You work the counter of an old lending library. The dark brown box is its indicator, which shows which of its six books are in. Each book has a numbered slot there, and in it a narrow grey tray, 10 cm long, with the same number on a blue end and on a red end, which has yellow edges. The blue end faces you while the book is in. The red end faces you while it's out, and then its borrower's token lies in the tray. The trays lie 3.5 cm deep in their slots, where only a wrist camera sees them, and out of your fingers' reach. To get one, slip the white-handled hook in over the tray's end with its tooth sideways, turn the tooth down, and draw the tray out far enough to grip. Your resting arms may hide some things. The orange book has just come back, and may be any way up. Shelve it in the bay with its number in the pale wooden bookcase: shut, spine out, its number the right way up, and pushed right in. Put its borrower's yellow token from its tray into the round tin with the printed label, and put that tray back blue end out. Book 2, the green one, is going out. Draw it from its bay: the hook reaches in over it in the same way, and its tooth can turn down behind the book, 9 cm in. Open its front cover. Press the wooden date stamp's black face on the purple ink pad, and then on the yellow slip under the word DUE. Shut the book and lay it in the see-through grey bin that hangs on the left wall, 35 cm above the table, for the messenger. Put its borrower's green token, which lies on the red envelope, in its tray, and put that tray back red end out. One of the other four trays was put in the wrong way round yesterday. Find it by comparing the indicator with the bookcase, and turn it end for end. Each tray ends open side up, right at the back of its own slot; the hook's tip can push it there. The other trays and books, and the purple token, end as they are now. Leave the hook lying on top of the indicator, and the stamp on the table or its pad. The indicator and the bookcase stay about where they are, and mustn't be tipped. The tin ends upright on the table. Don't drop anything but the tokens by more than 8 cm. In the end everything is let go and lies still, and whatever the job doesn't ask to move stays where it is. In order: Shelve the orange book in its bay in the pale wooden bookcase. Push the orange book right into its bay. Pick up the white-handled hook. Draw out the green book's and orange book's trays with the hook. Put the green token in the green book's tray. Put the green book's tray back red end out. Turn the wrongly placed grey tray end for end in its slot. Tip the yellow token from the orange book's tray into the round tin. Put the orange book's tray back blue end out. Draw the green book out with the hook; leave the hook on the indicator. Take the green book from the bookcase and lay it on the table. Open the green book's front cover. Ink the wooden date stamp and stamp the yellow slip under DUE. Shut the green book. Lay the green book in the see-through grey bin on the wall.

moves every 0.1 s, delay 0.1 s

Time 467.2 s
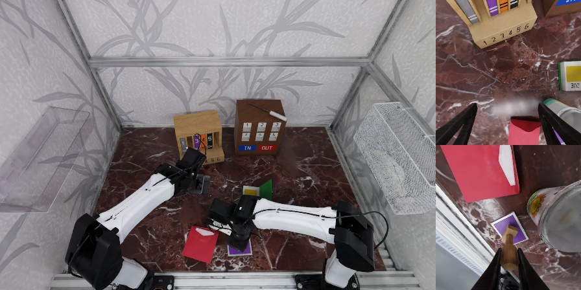C549 R515701316499600500544500590026 L475684363507589545599500484094

R509517498498500496490 L500502500
R507514499498500497490 L501502500
R507514499498500497490 L500502500
R509516498498500496490 L500502500
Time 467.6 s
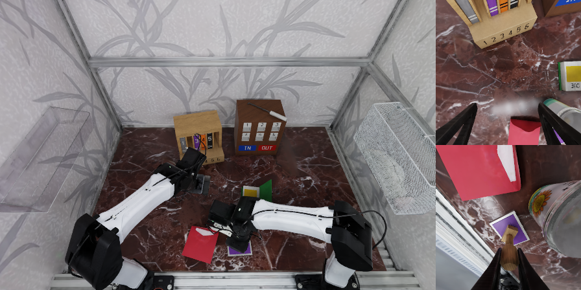C549 R516703315501600500544500590026 L475685363507589544599500484094

R510519498497500495490
R511520497497500495490 L500502500
R511520497497500495490
R511520497497500494490
R511520497497500494490
R511520497497500495490
R511520497497500495490
R511520497497500494490
R511520497497500494490
R511520497497500495490
R511520497497500495490
R511520497497500495490
R509515498498500496490
R507511499498500497490
R504497500499500499490
R501483502500500501490
R501472502
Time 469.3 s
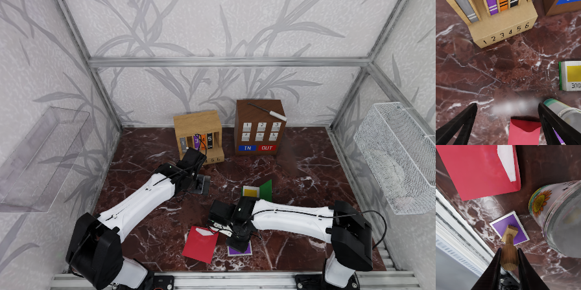C549 R516702315501600499544500590026 L475685363507589544599500484094

R500463502
R503470501
R507479499
R515485502499498499490
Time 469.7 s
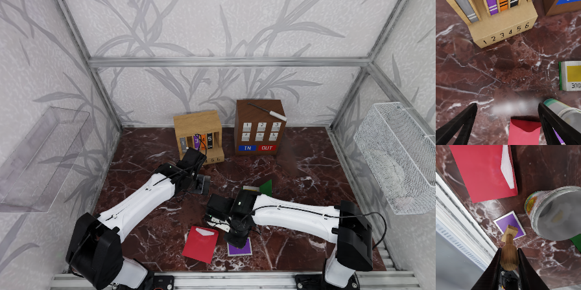C549 R514694316500600500544500590026 L475685363507589544599500484094

R520485507500495500490
R528480515500490501490
R534476519500486502490
R536478518500485501490
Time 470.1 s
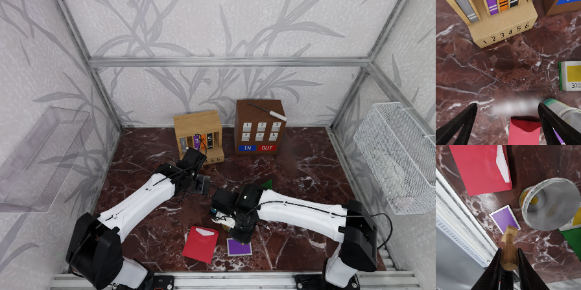C549 R519690319500600500540500592026 L475685363507589544599500484094

R537480518500482500490
R537482518500480499490
R536483519499480499490
R529488526500480500490
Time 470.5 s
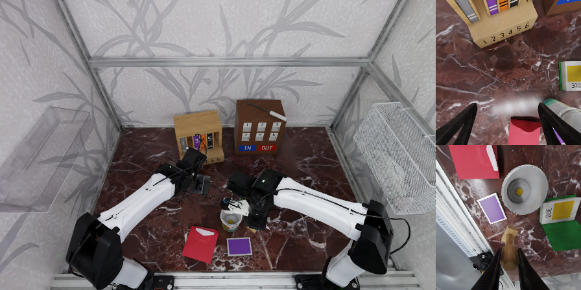C549 R531684328500600500526500597026 L475685363507589544599500484094

R520491533500479501490
R513495530501481501490
R504504532500482500490
R499512533499483499490
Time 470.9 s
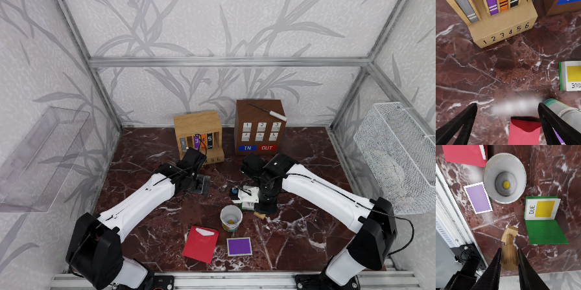C549 R536682338499600501513499599026 L475685363507589544599500484094

R496515539499484499490
R495516543500485501490
R495514542501485502490
R494512537501486502490
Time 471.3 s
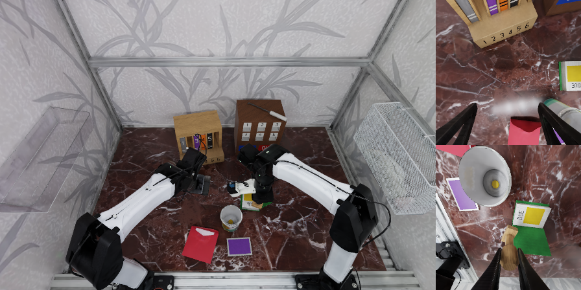C549 R535687349501600499499501600026 L475685363507589544599500484094

R495509530501488501490
R496508524500490501490
R498507520500492501490
R499506517500493501490
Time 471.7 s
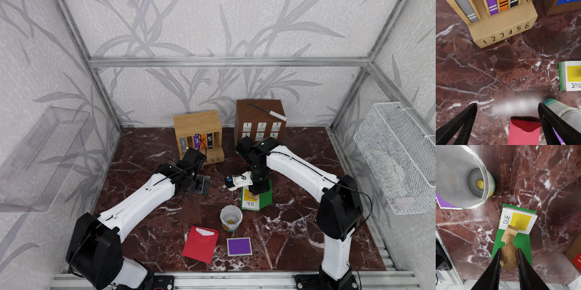C549 R533690359501600500489500599026 L475685363507589544599500484094

R500506514500495501490
R500505512500496501490
R500505511499496501490
R500505511499497500490
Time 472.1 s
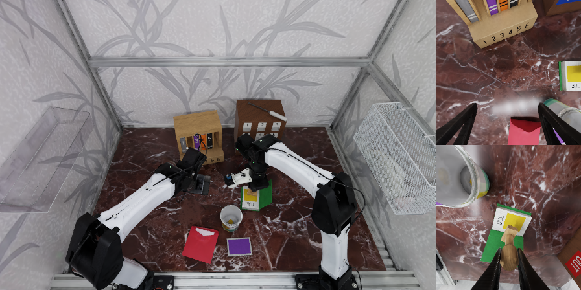C549 R532691363500600501484499599026 L475685363507589544599500484094

R500505509499497500490
R501506507
R503505504
R504504503
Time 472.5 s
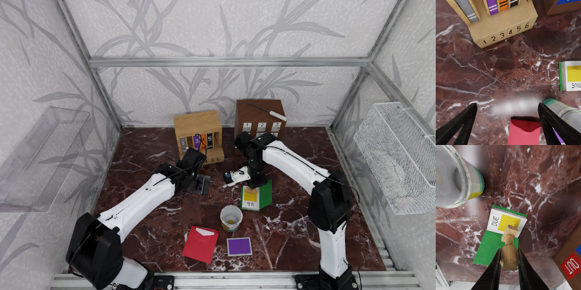C549 R531692366500600501481499598026 L475685363507589544599500484094

R504503501
R503502501
R503502500
R503502500
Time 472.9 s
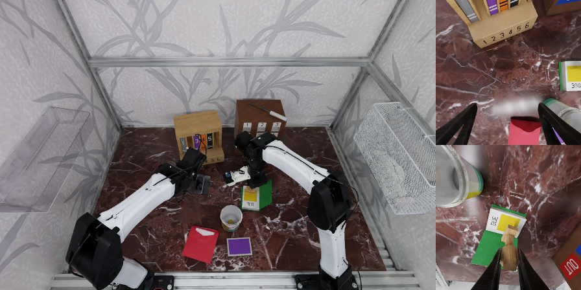C549 R531692367500600502481498598026 L475685363507589544599500484094

R503503500
R504503500
R503503500
R503503500
R503503499
R504503499
R504503499
R504503499
R504503499
R504503499
R504503499
R503503499
R502503499
R501503498
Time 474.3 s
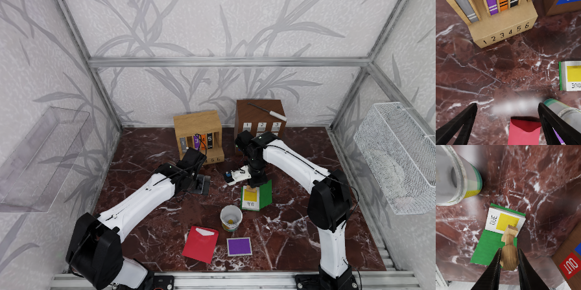C549 R532692367500600502481498598026 L475685363507589544599500484094

R501503498
R501502498
R500502498
R500502498
R500502498
R500504497
R499506497
R499512497
R498518497
R498521497
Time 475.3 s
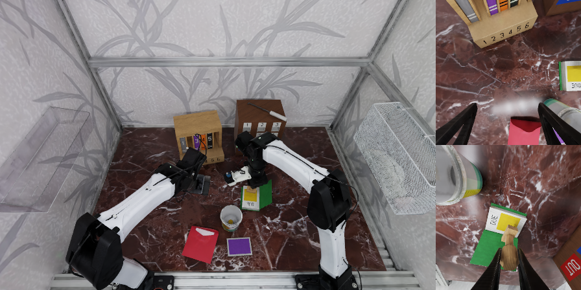C549 R532694366501600500481500598026 L475685363507589544599500484094

R496521499
R496516501
R496511502
R496506502
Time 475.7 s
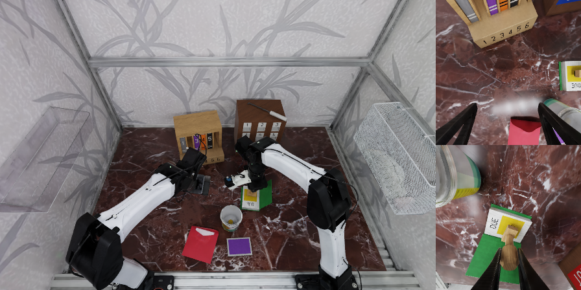C549 R533698366501600500481500598026 L475685363507589544599500484094

R497505500
R497505499
R498504499
R498506498
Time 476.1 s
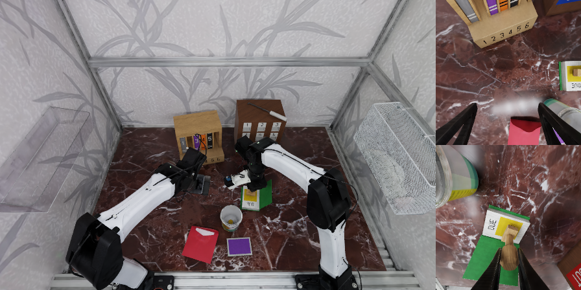C549 R532698367501600501481500598026 L475685363507589544599500484094

R498507498
R499513496498500500490
R500516495497500499490
R500515496
R499515495497500499490
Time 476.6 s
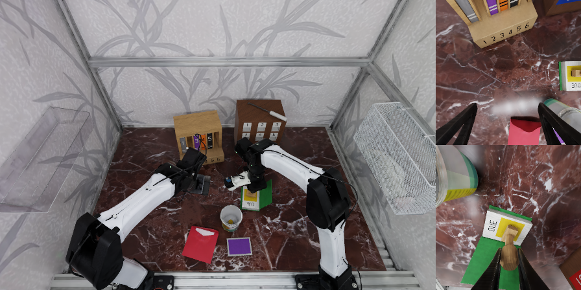C549 R533700366501600499481501598026 L475685363507589544599500484094

R500517495496500499490
R501519494496500498490
R501522493495500498490
R501523492494500498490
R502525491494500497490
R502527490493500497490
R502527490493500497490
R503527490493500497490
R502527490493500497490
R502527490493500497490
R502527490493500497490
R502527490493500497490
R502527490493500497490
R502527490493500497490
R501520493495500498490
R500514495497500499490
R498498497499500500490
R497482500501500502490
R497471500
R497462501
R498469498
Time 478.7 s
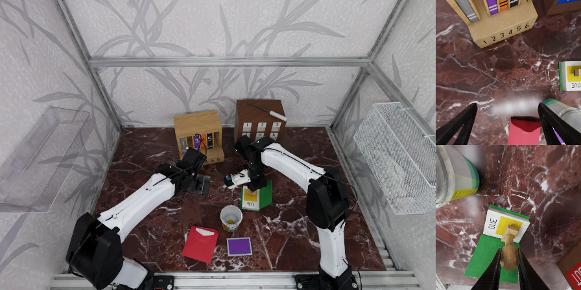C549 R532694368500600501481499598026 L475685363507589544599500484094

R500480494
R502492484497502499490
R502496477498504500490
R502498466499508501490
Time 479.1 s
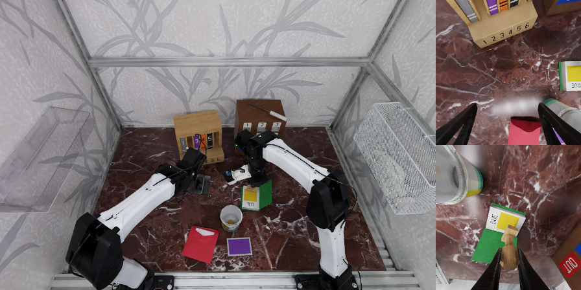C549 R533692366502600499482501598026 L475685363507589544599500484094

R501496457501512502490
R497491460504513503490
R496491462505514504490
R497495463505516504490
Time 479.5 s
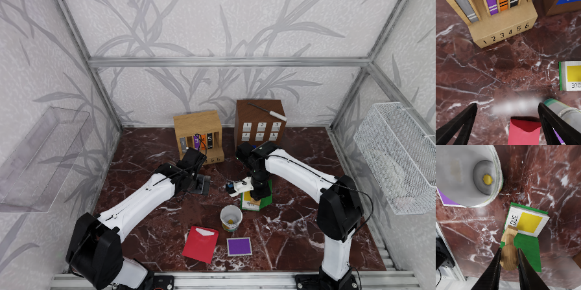C549 R534693352503600497490503599026 L475685363507589544599500484094

R499498459504517504490
R497497473504513504490
R492496473504515504490
R489498471504517504490
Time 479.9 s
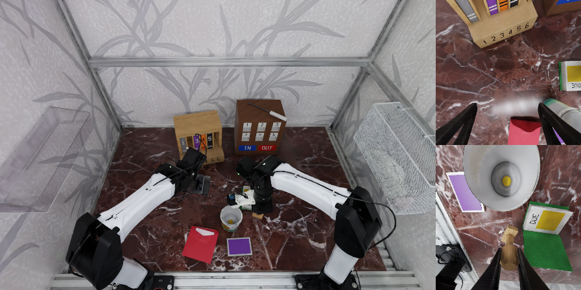C549 R535693340503600498502502600026 L475685363507589544599500484094

R489501465503517504490
R482500464503519504490
R476499468503522504490
R474500473503521504490
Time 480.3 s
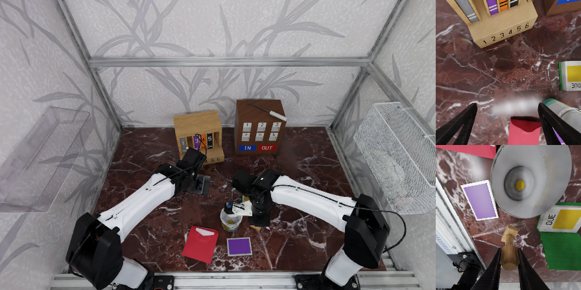C549 R531695329503600498515501599026 L475685363507589544599500484094

R473502473502522504490
R475504475502522503490
R476506477501520503490
R483505484501516502490
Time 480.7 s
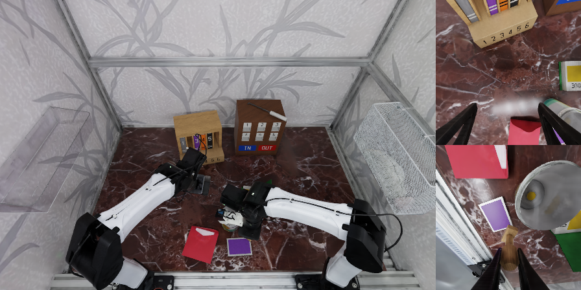C549 R523695320502600500530500595026 L475685363507589544599500484094

R486509490500514502490
R488510492501511502490
R488512492501509503490
R489512492500507502490
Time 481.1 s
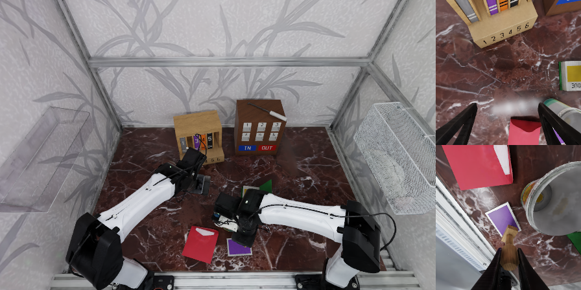C549 R520697317502600500539500592026 L475685363507589544599500484094

R493512495500506502490
R494512497500504502490
R496511498501503502490
R496511498
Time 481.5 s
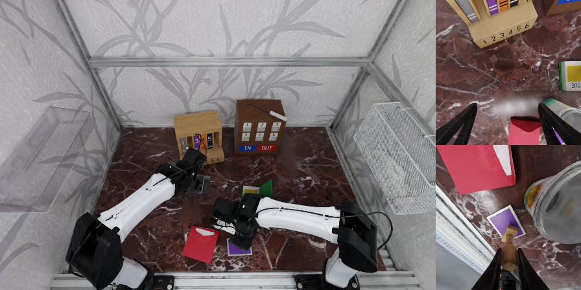C549 R519701316502600500543500590026 L475685363507589544599500484094

R495509498
R496508498
R496507498
R497505498
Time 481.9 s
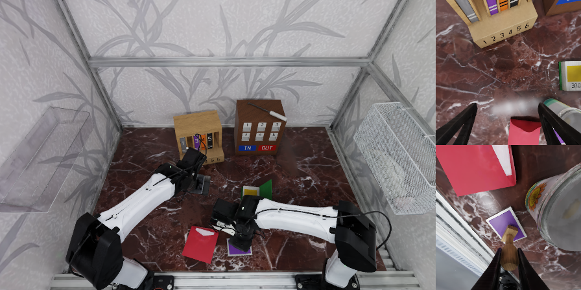C549 R519702316501600500544500590026 L475685363507589544599500484094

R497504498
R497504498
R497504498
R497504498
R497504498
R497504498
R498504498
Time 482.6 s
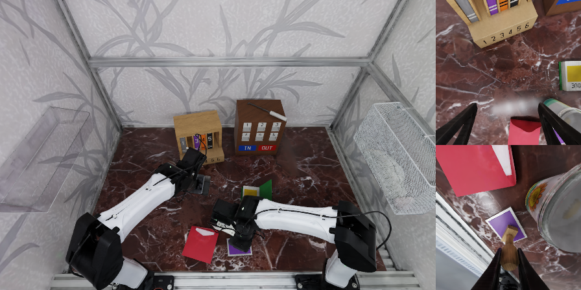C549 R519703316501600500544499590026 L475685363507589544599500484094

R499504498
R499504498
R499504498
R499504498499500501536
R499504498499500501536
R499503498499500501530
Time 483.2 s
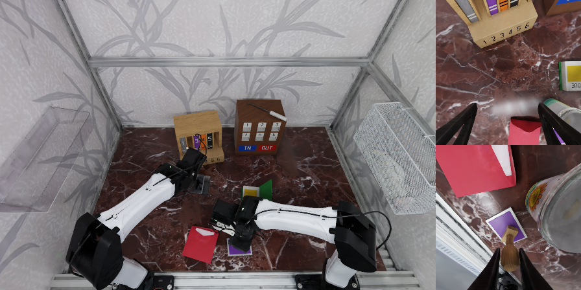C549 R518703316501600500544499590045 L475685363507589544599500484094

R499501498
hold
hold
hold
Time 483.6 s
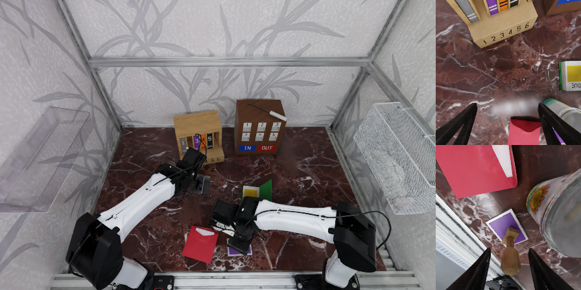C549 R518704316500600500544500590061 L475685363507589544599500484094

R500494499
R500488499
R501474499
R501461500
R508458504503500506500
R519463506504499509500
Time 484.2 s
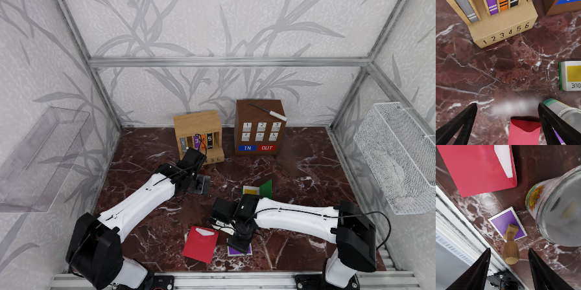C549 R517698316499600500544500590061 L475685363507589544599500484094

R534477510506499513500
R541491514506498515500
R534500514506497514500
R526502516508495517460
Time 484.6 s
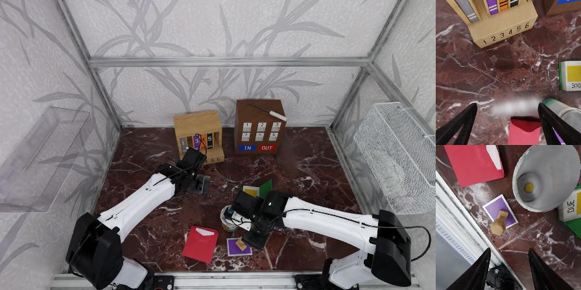C549 R530694318491599503546502589061 L475685363507589544599500484094

R522501519510494521460
R521501518510494520460
R522499520511494521477
R520499521512492522490
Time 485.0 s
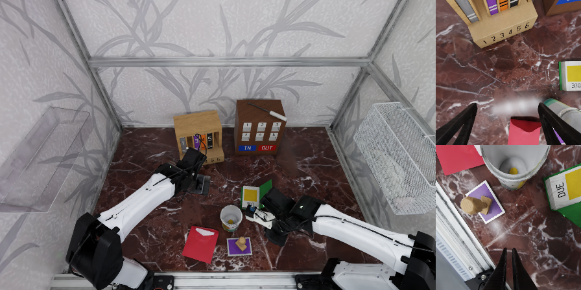C549 R543698322474596510546504589000 L475685363507589544599500484094

R520500518511492520500
R519499522512491521500
R516499526513489522500
R512498525513489520500
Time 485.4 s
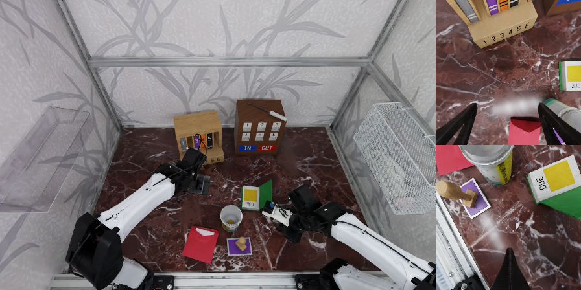C549 R553701327460591515547506588000 L475685363507589544599500484094

R509497529514488520500
R506497533515487521500
R506498533515489520500
R509498535516490521500
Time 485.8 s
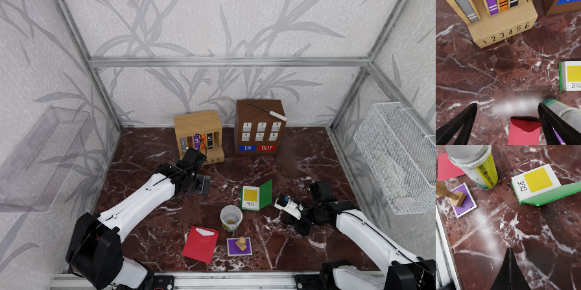C549 R560704336445581519545509589000 L475685363507589544599500484094

R508496537518490521500
R508495535517491520500
R509491539518492519500
R508486540519493517500
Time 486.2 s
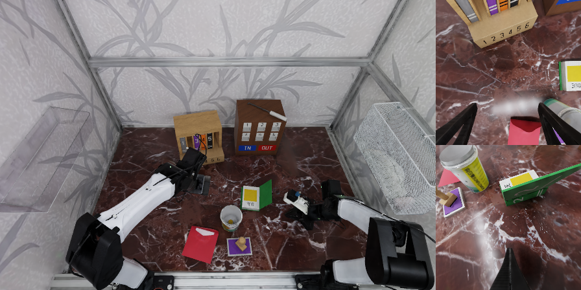C549 R565709345429567522540512591000 L475685363507589544599500484094

R509487537518494516500
R507488529516495514500
R503490524513495512500
R500490521512496510500
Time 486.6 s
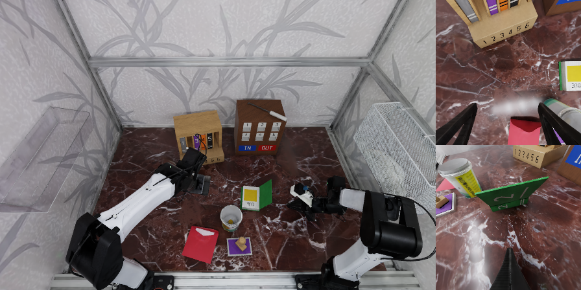C549 R569710354421556526536507593000 L475685363507589544599500484094

R498491518510496508500
R499491516509497507500
R497491512507498505500
R494491509506498504500
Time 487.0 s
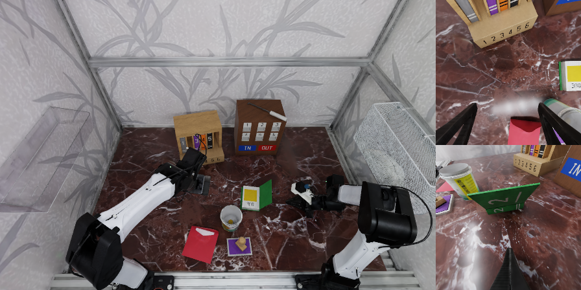C549 R568710358418551526533504594000 L475685363507589544599500484094

R492491506505498502500
R493492504504498502500
R494492503502499503500
R496492502502500503500
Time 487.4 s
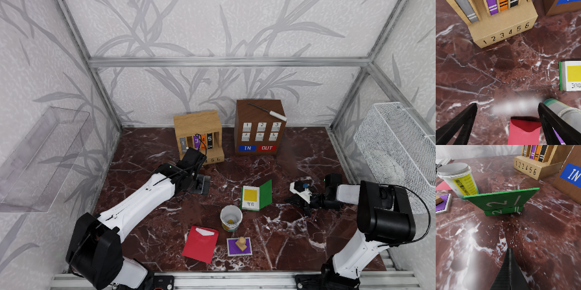C549 R567710359418550526531501595000 L475685363507589544599500484094

R497493502
R497493501
R498492500
R498492500
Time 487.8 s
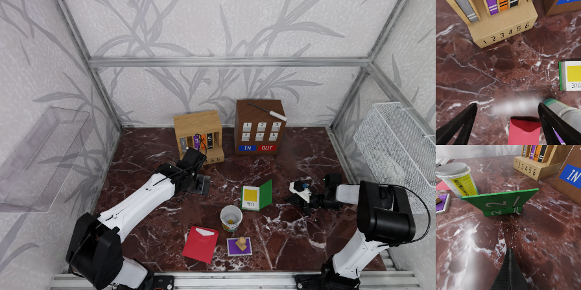C549 R567710359418550527531500595000 L475685363507589544599500484094

R498493500
R498492500
R498492500
R498493500
R498493500
R498492500
R498492500
R498492500
R498492500
R498493500
R498493500
R498494500
R499495500
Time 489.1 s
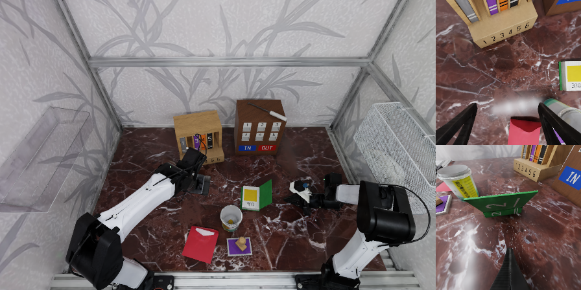C549 R566709359417549527531500595000 L475685363507589544599500484094

R499495500
R499495500
R499495500
R499495500
R499495500
R499496500
R499497499
hold
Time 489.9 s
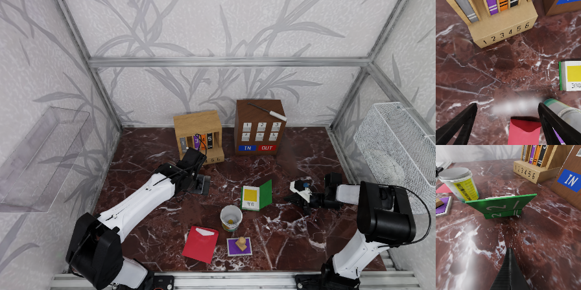C549 R566708360417548527531500595000 L475685363507589544599500484094

hold
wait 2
R496499500
R491499501
R482497503
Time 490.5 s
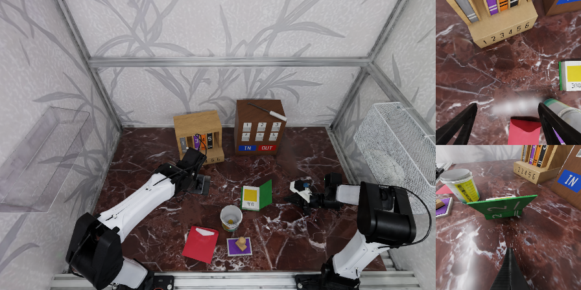C549 R565708359416548527531501595000 L475685363507589544599500484094

R475496506
R473490509
R475486512502502498500
R479482514502503497500
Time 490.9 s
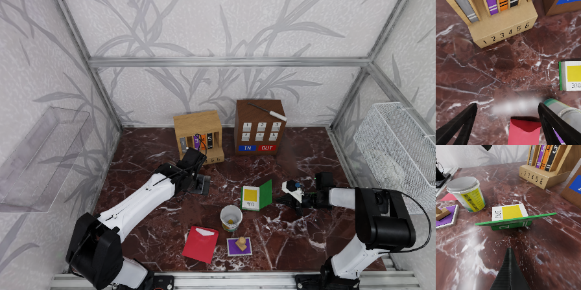C549 R555705358414546523527503596000 L475685363507589544599500484094

R480482515502504497500
R479486515501505497500
R478489515501505497500
R477494516501505497500
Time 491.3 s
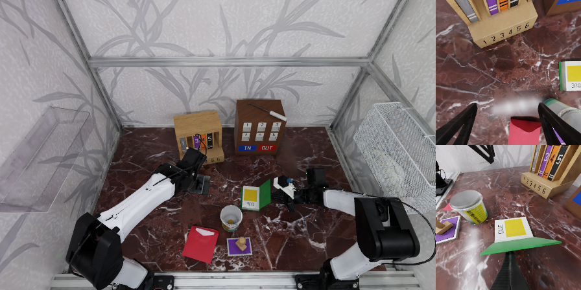C549 R546700358414546522526503596000 L475685363507589544599500484094

R476497517502505497500
R476502519503505497500
R476506520504506497500
R478514521504506498500
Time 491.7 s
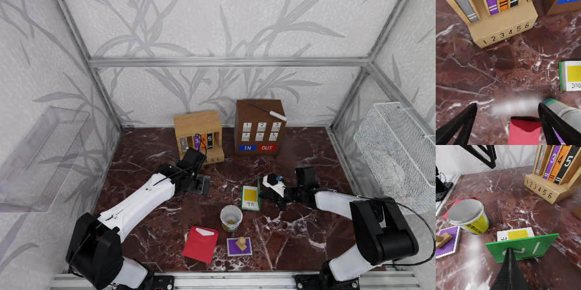C549 R537699359414547520526504597000 L475685363507589544599500484094

R480519521504506498500
R487517519504506498500
R491515518505506498500
R494513517506505498500
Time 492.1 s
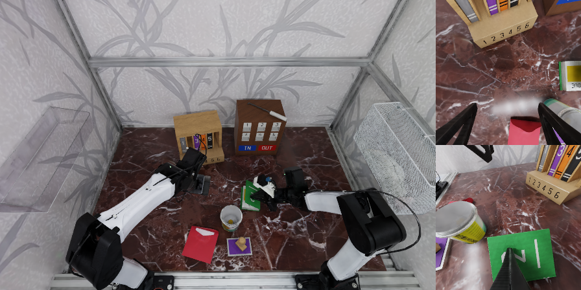C549 R531704360415548521527505596000 L475685363507589544599500484094

R494514516505505498500
R495514514505504498500
R497511513505504498500
R498511513505504499500
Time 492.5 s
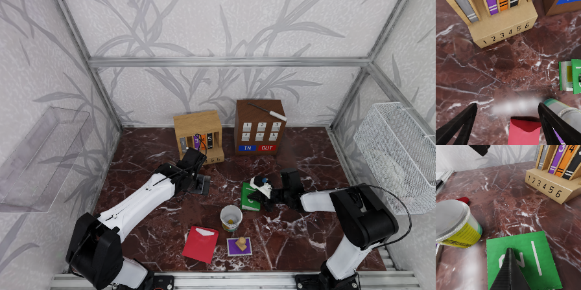C549 R528707361415548522528505596000 L475685363507589544599500484094

R499511512504504499500
R499513512504503498500
R499511511504503498500
R499508511505503498500
